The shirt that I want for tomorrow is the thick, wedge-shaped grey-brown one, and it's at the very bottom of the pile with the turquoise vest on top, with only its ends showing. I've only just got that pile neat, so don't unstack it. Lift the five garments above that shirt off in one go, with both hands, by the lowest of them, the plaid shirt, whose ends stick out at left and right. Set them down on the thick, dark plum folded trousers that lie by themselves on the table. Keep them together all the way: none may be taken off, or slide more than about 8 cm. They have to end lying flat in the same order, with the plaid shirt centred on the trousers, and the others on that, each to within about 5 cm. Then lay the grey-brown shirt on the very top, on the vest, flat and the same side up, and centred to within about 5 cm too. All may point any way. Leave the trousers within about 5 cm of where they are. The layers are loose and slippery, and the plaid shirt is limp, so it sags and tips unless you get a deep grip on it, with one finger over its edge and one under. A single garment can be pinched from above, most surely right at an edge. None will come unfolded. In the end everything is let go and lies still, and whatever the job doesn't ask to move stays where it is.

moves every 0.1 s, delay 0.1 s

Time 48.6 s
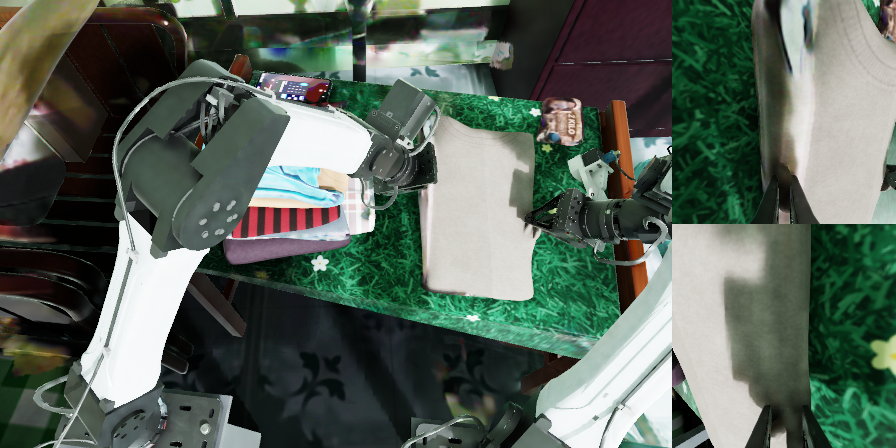C560 R578659339446573542577563491023 L533655360547584529588457481009

R496499498499500502487
R496499498
R496499498
R497499498
R497499498
R497499499
R497499499
R497499499
R497499499
R497499499
R498499499
R500498499
R501497499
R504496499
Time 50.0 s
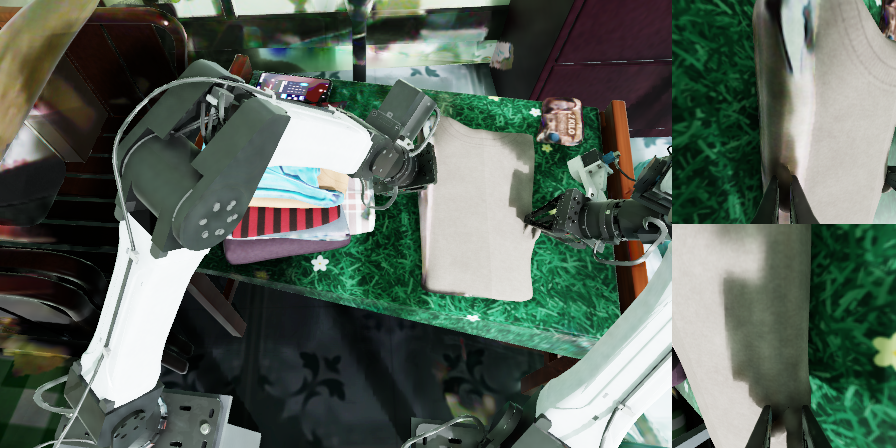C560 R578659339445573542577563490023 L533655360546584529589458481009

R505495499
R507494500
R508493501
R508494502
R507495503503499499490
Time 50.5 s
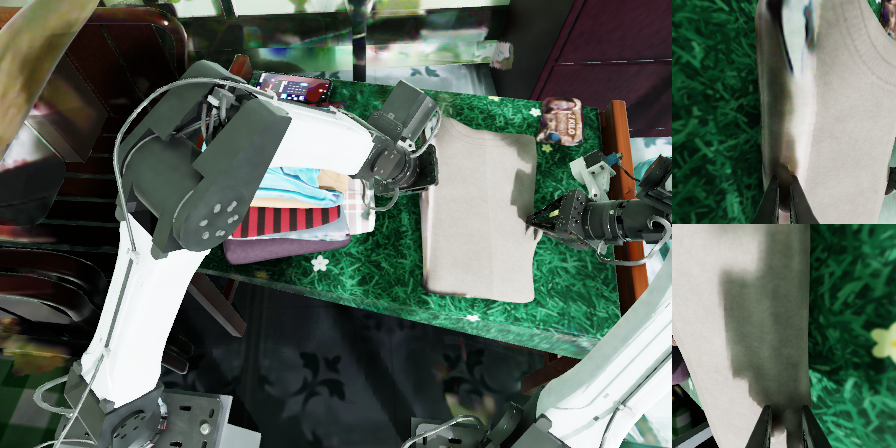C560 R578658338444573540575565488023 L533655360546584529589458481009

R507496503503499499490 L499500502
R507496503503499499490 L499500501
R507497503503499499490 L499500501
R507497504504499499490 L499501501
R506498504503499498490 L498501501
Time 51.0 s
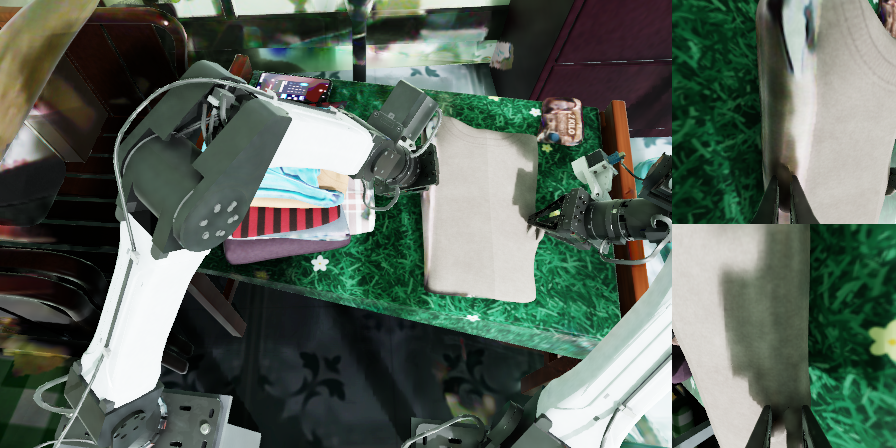C560 R578658337444572540575565488023 L534655360547583529588457480009

R504499503503499499490 L497502501
R503500502 L496503500
R503501501 L496503499
R502501501 L496503499
R502501501 L496503499
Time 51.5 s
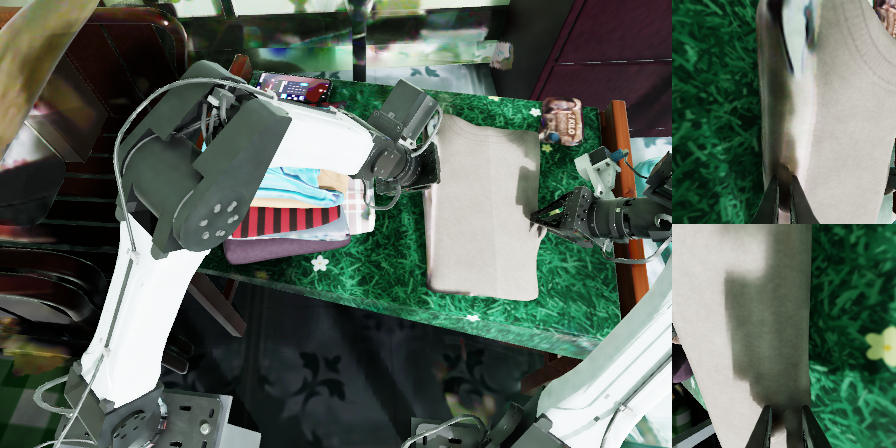C560 R579657338444572542575565490023 L534654360548583529588456481009

R501501501 L496503499
R501502501 L496503499
R501502501 L496503499
R501502501 L497503499
R501502501 L497503499
R501502501 L497503499
R501502501 L497503499
R501502501 L497503498
R501502501 L498502498
R501502501 L498502498
R501502501 L498502498
R501502501 L498502499
R501502501 L498502499
R502501501 L498502499
R502501501 L499502498
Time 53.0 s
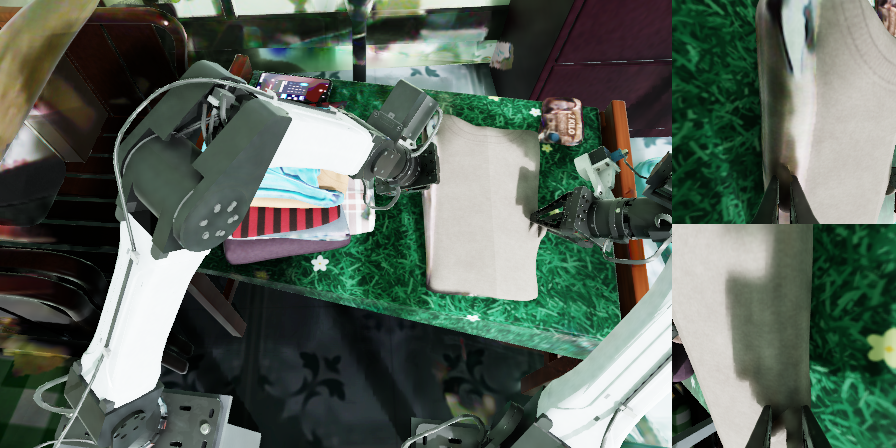C560 R579657338443571542575565491023 L534655360548583529588456480009

R502500501 L499502498
L499501499
R503500500500501495524 L500505499498500500492
R503499500501502492524 L502508498496500499492
R504499499501503490517 L504509498495500498492
R503498496500503489500 L511507501495500494492
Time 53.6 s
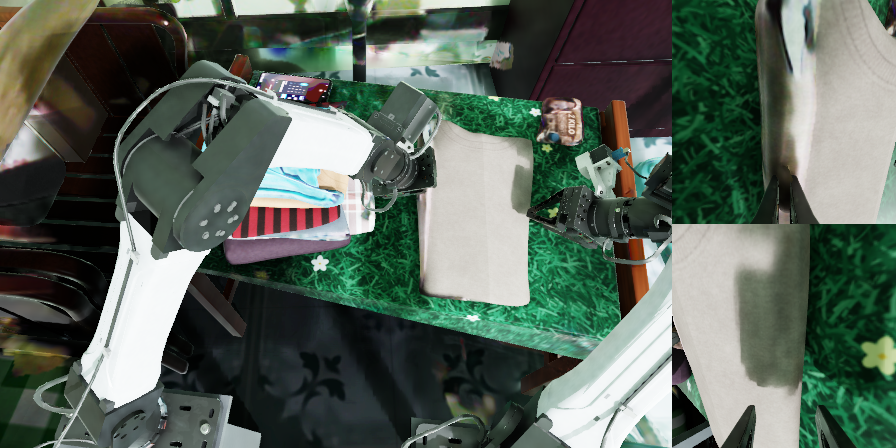C560 R580657339445571544577564492045 L532656359544586528590460481009

R504497496499503487500 L515507503494500492492
R506498496499504485500 L517508505493499490492
R506500495498504487500 L517505506495499490492
R507501496497503490500 L517500507497498490492
R507502496496503492500 L516498507498498491492
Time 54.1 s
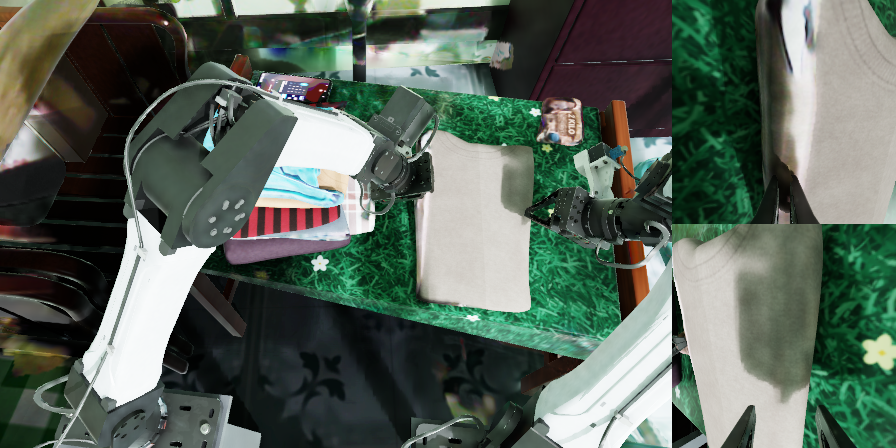C560 R579656339452574548581558493045 L531660358544587522590460482009

R506502495496503493500 L516498507498498491492
R505502494496502494500 L516498507498498491492
R504502494496502494500 L516498507498498491492
R503501494496501495500 L514498507498498492492
R502501495497501497500 L511497505499498494492
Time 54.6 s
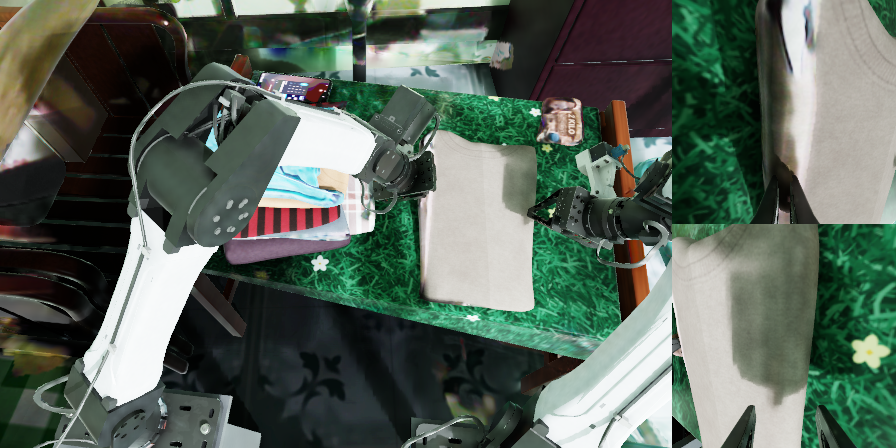C560 R580656339456576547584554491045 L533660358546586521588457482009

R501501497 L506497504500498496492
R500502497 L503497504
R499501498 L502497503
L501498503
L500498502
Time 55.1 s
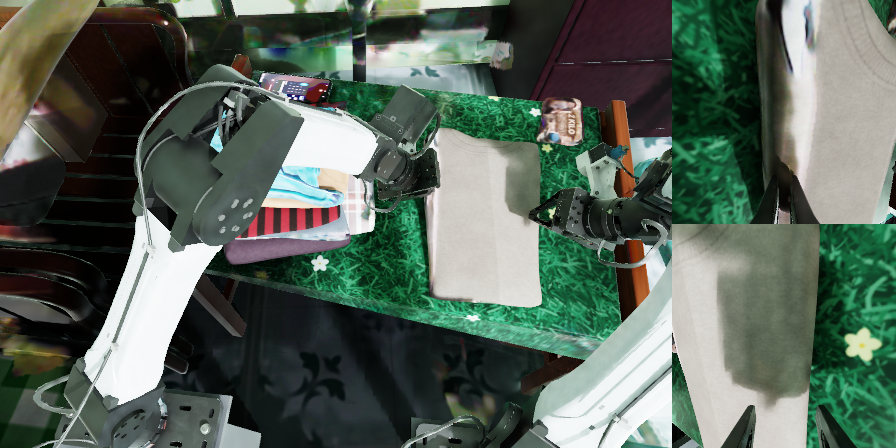C560 R581656338458578546585551489045 L536660359550584521587453484009

hold
hold
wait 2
R498502499500500498500
R497505499500500495500
R497505500500500494500
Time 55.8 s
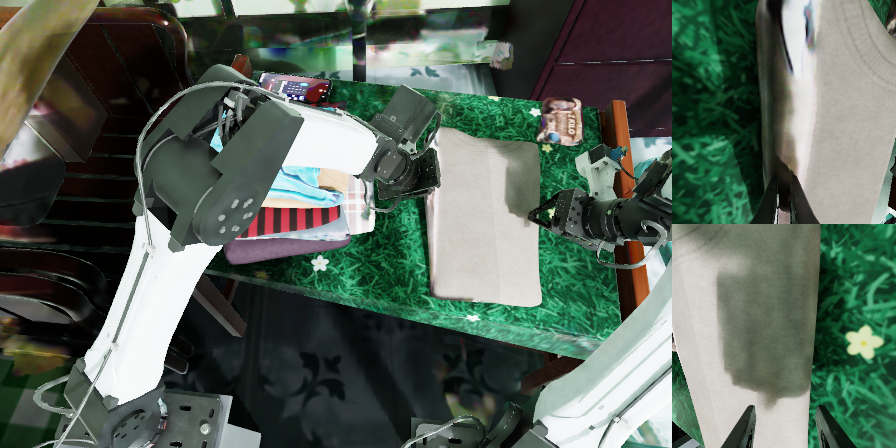C560 R580657337458579545585552489045 L536660359550584521587452484009

R500505502500500492500
R501505504500500490500
R501505503500500492500
R502504503500500494500
R502503502500500497500
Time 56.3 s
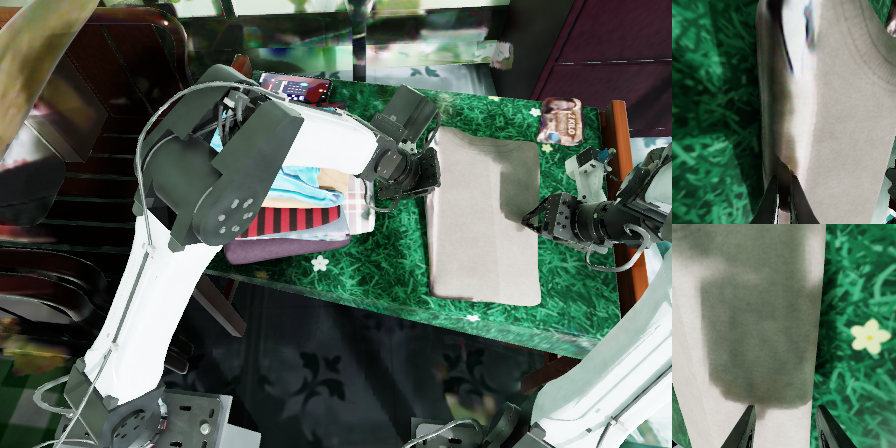C560 R579658337464582544589545489045 L536660359550584521587453484009

R502503502
R502503502
R502503502
R502503501
R501502501
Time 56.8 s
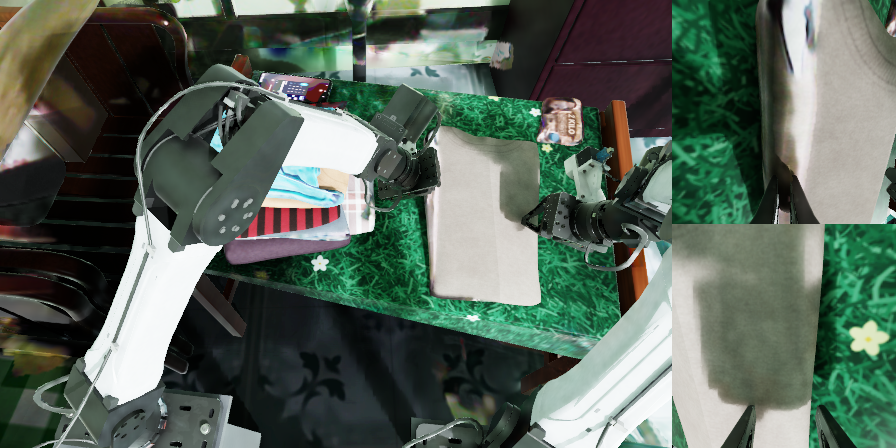C560 R579658337465583544589543489045 L536660359550584522587453484009

R501502500
hold
hold
hold
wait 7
R499501500500501500463
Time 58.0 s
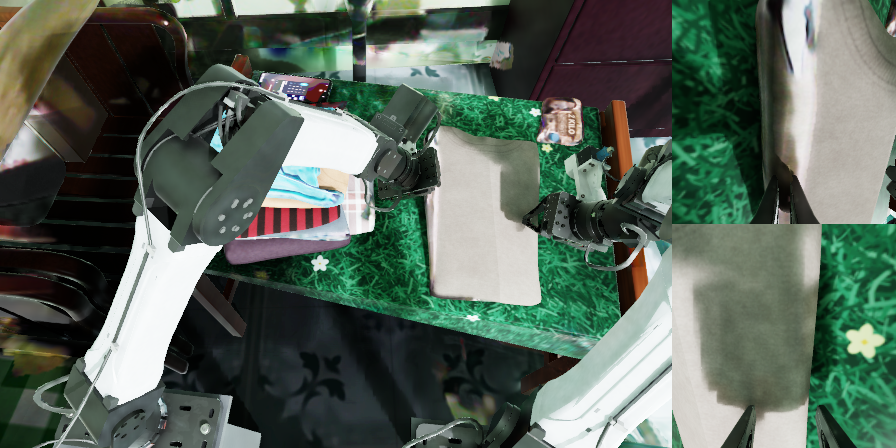C560 R579658337466583545590542489045 L536660359550584522587453484009

R499501499500501500463
R497500499500500502481
R494501498500499502488 L503499497
R495503497499499501495 L501501497
R495503497 L500501497
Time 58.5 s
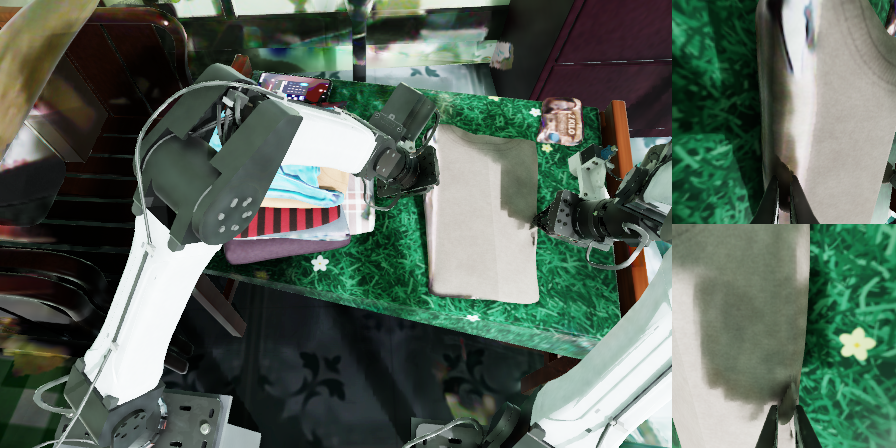C560 R580658338468583546590542488013 L535659360550584522587453484009

R496503497 L500501498
R497502497499499501505
R497502497
R497502497
R497502497
R498501498
